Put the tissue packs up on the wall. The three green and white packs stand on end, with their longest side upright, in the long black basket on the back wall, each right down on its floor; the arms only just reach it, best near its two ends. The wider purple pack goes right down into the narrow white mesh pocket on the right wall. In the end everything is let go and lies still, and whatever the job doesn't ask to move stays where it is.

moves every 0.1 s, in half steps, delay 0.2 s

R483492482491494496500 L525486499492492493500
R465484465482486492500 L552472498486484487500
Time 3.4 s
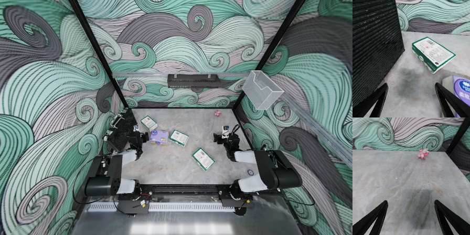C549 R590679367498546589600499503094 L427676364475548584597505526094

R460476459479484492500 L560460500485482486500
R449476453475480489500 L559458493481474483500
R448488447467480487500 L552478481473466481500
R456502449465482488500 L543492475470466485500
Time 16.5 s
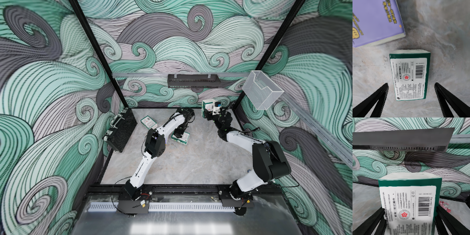C549 R564633398478507597597499522080 L508677366489599509539496592092

R504480502508502502490
R503494501
hold
hold
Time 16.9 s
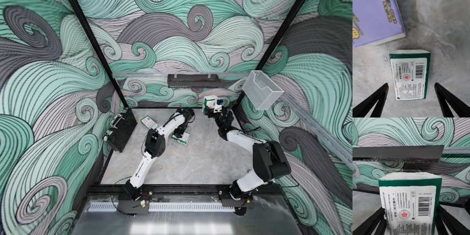C549 R565626399480499598598500520080 L508677366489599509539496592092

R498504501
R498504501
R498504501
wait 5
R499472503503502501490 L498512501
R500442504510504501490 L497526499500498500500
R503416505514506501490 L495538499
R503432501512506500490 L495526499
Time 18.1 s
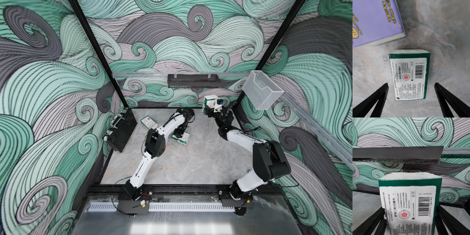C549 R565625399480499598598500520080 L508677366489599509539496592092

R506430499512508500490 L499514505504496495500
R505422497513508499490 L499508505504496495500
R505402497517510502490 L497512502
R500418493516506500490 L494508497
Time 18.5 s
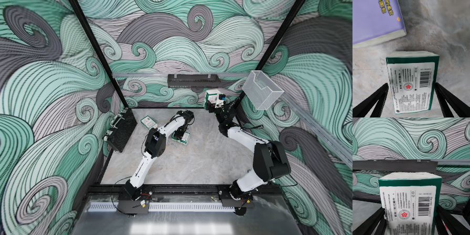C549 R566615402484492598599500517080 L508684366488599508538497592092

R500418493516506500490 L493512495
R499420494516508500490 L494512497
R500400496521510500490 L498512501
R497422495516506500490 L496508500
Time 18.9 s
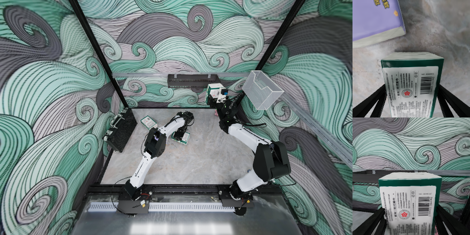C549 R567603403488484598599500513080 L507686366488599508538497592092

R497430499516508500490
R499438505515510498490 L496496500
R498424508518510499490 L496494500
R496442505513508499490 L495494499
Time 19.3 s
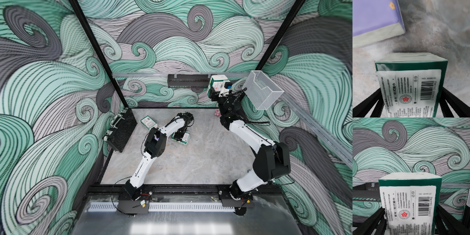C549 R568588404492473596600500508080 L508689366489599509538496592092

R497444515516508500490 L496490500
R497446530518510499490 L498488501
R497446539518510499490 L501486502
R496462549513508499490 L503484501
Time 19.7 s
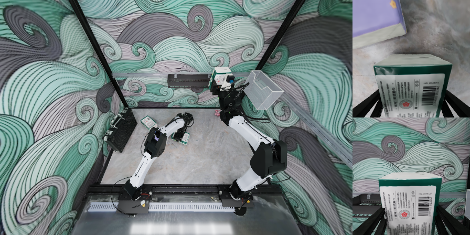C549 R568577406497464593600500504080 L507690366488599508537497593092

R498474557509506499490 L503486501
R499486570 L502490499
R499502577 L500494500
R500514583494500497490
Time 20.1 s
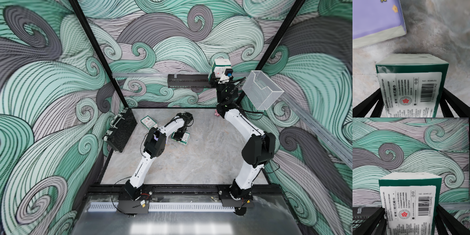C549 R567569415500455589600500500080 L507688366489599509537496593092

R502520587491500496490
R498536573488500495490
R495552559484498496490
R491572540479496496490
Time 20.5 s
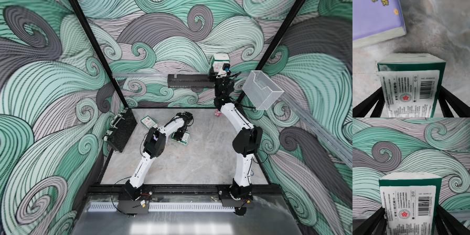C549 R568567427502452588600501498080 L507688366490599509537495593092

R490574527479496496490
R492576518480496498490
R493578516478496499490
R496548505486496499490
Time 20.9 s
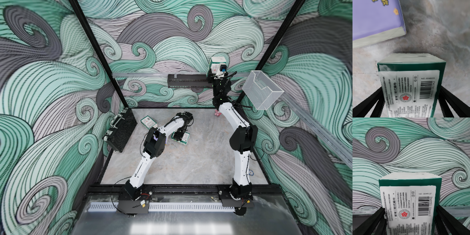C549 R568575433502459591600500497080 L507688366490599509537495593092

R497532499487496501490
R499522498488496503490
R499524498487496501490
R500516496489496502490
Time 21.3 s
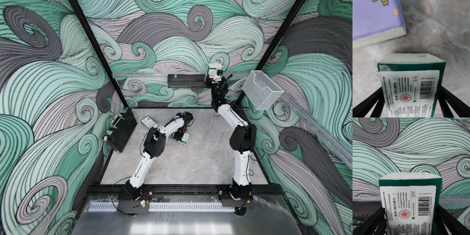C549 R568586436502467594600499498080 L507688366490599509537495593092

R500516496489496502490
R499512494489498502490
R499512494489498502490
R500514493488498500490
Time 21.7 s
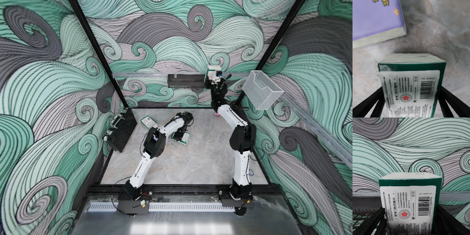C549 R567589437501472596600499498080 L507688366490599509537495593092

R500514493488498500490
R501514495488498500490
R501514495490498499490
R499514494490498499490
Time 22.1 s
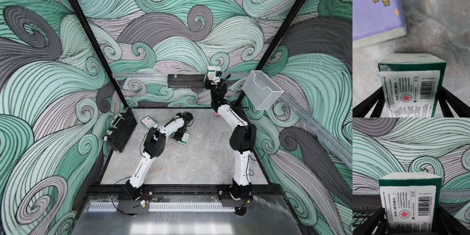C549 R567591437501474596600500499080 L507688366490599509537496593092

R500514493490498499490
R500514493490498499490
R500514493490498499490
R500512493489498497490
R500512496492498498490
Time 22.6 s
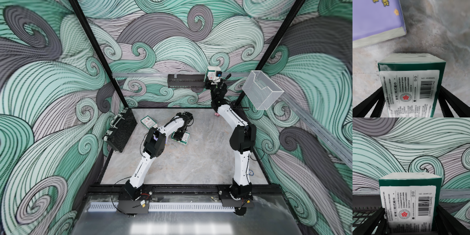C549 R567591437501474597600500499080 L507687366490599509537495593092

R499512498494498497490
R498510501
R499510503
R499510503
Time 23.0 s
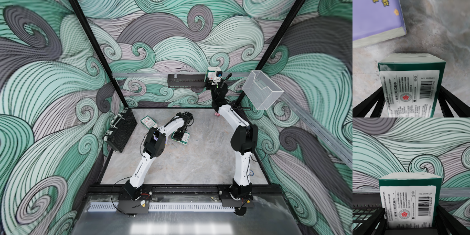C549 R568591436500476597600500500080 L507687366490599509537495593092

R499508503
R499508503
R499508503
R499508503
R499508503
R499508503
R499508503
R499506503
R499506503
R499506503
R499506503
R499506503
R499506503
R499506503
R499506503
R498504501498500501514 L500500500500500500460
R498504501498500501514 L500500500500500500460
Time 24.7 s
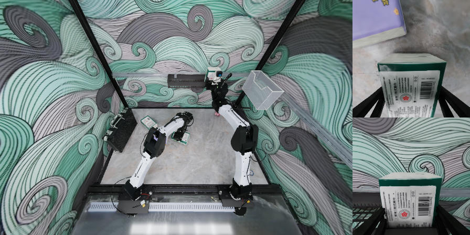C549 R567591436500477597600499500080 L507688366490599509537496593092

R500504479498500501513 L500472500503500498460
R498498457 L500440500507500496460
R499494447 L500424500510500494460
R503492438500500500500 L501400502514502492490
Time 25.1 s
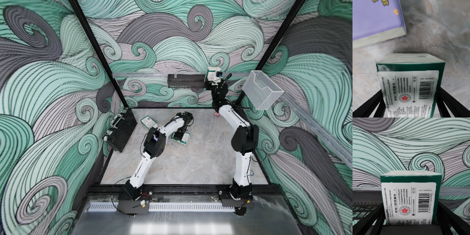C549 R568593435500479598600499500093 L507687366489599509537496593083

R504490428500500500500 L499378503518504492490
R504486428498498501500 L501370506522504490490
R509482425497496502500 L495378512527510496490
R511474420495494503500 L489396513531516505490
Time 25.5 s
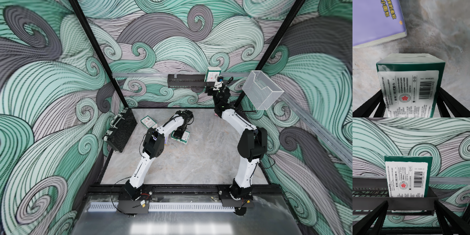C549 R569601426499490599600497500093 L507680366491599511537493593083

R514474418493494504500 L485414518534520510490
R515480419489492504500 L487424521536522514490
R516492424487492505500 L490430522539526515490
R519502429484492505500 L493432527539526515490
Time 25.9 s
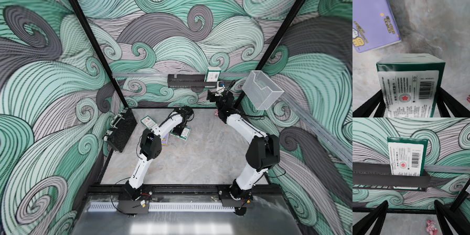C549 R571607415498503600600494502093 L505670368491597521541485590083

R518510432482492506500 L495430531540526514490
R517512430480492505500 L495428535545526513490
R515510434481492507500 L494428534545526513490
R515510431480492505500 L495424535545526513490
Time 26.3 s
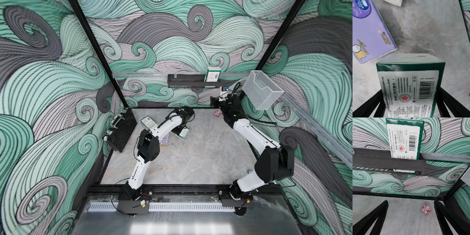C549 R575613403495519598600493506093 L504667370486594532553480582083

R515514431480492505500 L497420539547526512490
R515518434480492505500 L500420539547524512490
R513520435479492503500 L499420538547526512490
R513520435479492503500 L502416538548526511490
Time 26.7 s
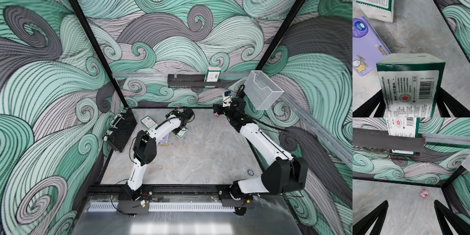C549 R579621391493537593599494510093 L501664372483588545564475573083

R512520437479490503500 L501416537547524512490
R513520435478490501500 L502412538548524511490
R513522435478490501500 L502410538550524510490
R510524438479490500500 L500412535548524511490
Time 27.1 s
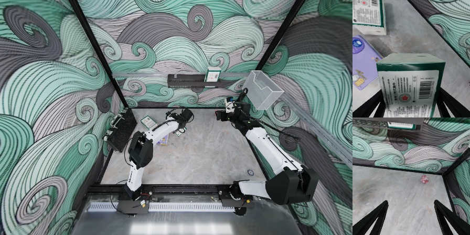C549 R582629380491553584599497513093 L500661375483580557574473561083

R512526437479490500500 L499408538550524510490
R512528437477490500500 L501404541552524509490
R511526440478490499500 L498404540552522509490
R504508463489492502500 L497396543554524510490
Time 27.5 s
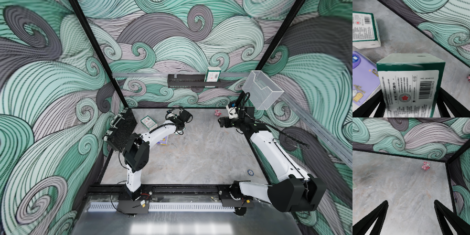C549 R586637368489567573599498517093 L499658378486572568584472547083

R496492486499494503500 L493390548560526511490
R493480504508496502500 L488384551563528512490
R494472513513496502500 L488378551565528513490
R494468517515498503500 L493370551567530512490
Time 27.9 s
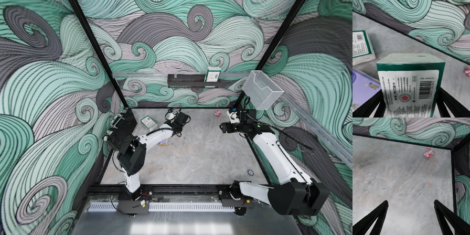C549 R588642360488576563598500519093 L499655381492561579592475529083

R494468517515498503500 L498368548569534511490
R497468518515498503500 L500366544569536511490
R497472518515498503500 L501362541571538510490
R499478514511500503500 L504360535567536507490
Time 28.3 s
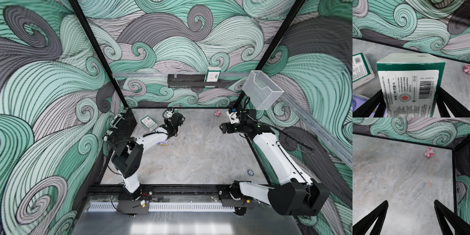C549 R587642360487576564598500520093 L496651387499545589598482510083

R501486509507500500500 L506360526565534504490
R502492503 L507362519561530501490
R501496502 L510376508552522498490
L507382505546520496490
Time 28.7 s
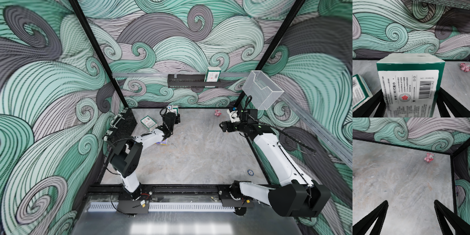C549 R587639362485572567598500521093 L494646393510530595599491492083

L506388503545518497490
L500394504545518497490
L498398504543518498490
L499402503543518498490
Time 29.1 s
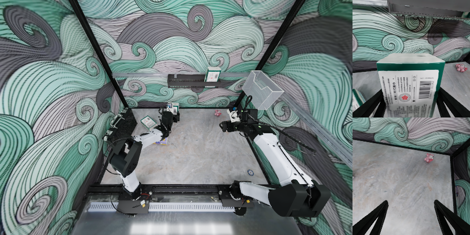C549 R587639362485572568598500521093 L495641395518520596598495483083

L503410498537514497490
L505418493534510494490
L507428492528508493490
L502432492525506492490
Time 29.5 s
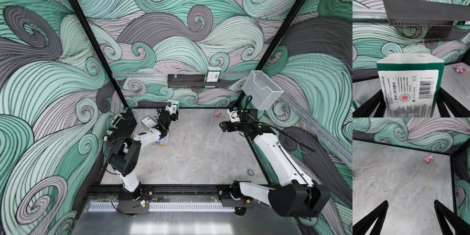C549 R587639362485572568598500521093 L494637397523514596597499477083

L502432492525504492490
L500432493525504492490
L499434494523502491490
L499438494521502492490
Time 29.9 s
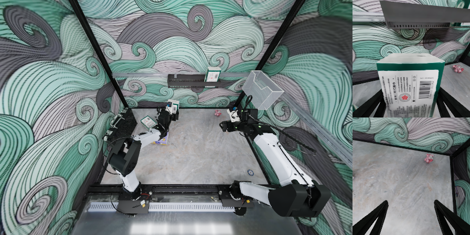C549 R587639362485572568598500521093 L495636397525512596597500475083

L497444495518500492490
L497456495515500494490
L496474498509500495490
L497494499
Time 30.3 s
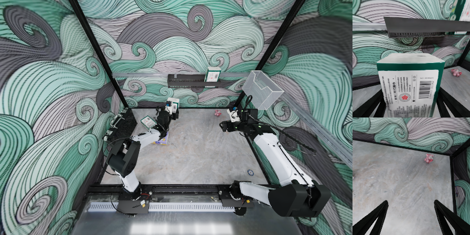C549 R587639362485572568598500521093 L495631396526504596597500474083

L498508501
L501510502
L503510501
L503508501
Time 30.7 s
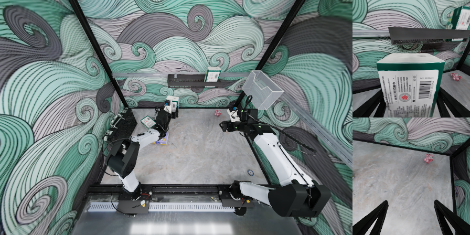C549 R587639362486572568598500521093 L494627396526500597597499474083

L503508501
L503508501
L503508501
L503508501
L503508501
L503460505512496497490
L505412509529492495490
L504366514544486493490
L504332519557482490490
L506328518558480489490
L505340516557480490490
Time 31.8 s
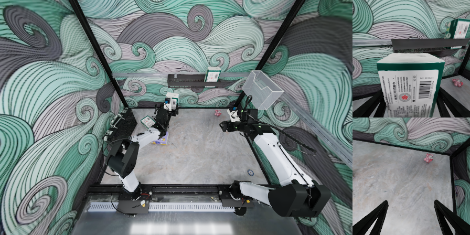C549 R587639362486572568598500521093 L494617397524489597597500476083

L502350515553480492490
L502354515553480492490
L502372538547482493490
L505392560539484496490
